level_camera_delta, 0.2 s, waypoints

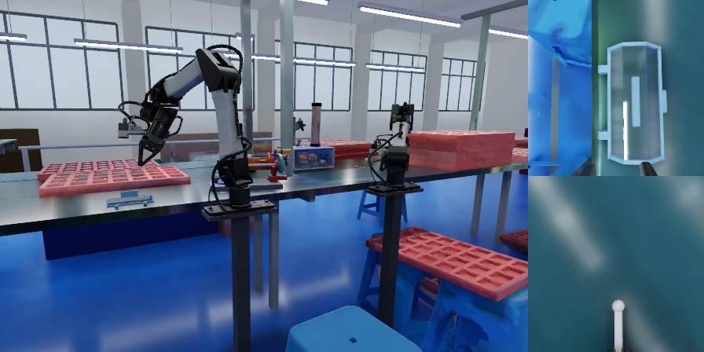R 603 274 1672, -50 86 7, 13 -1 99, 4. L -395 151 1059, -39 85 -36, -43 18 88, 25. Camera 288, 0 18 98, 100 0 0

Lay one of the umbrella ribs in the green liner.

R500500499501501499496 L500500500500500500499
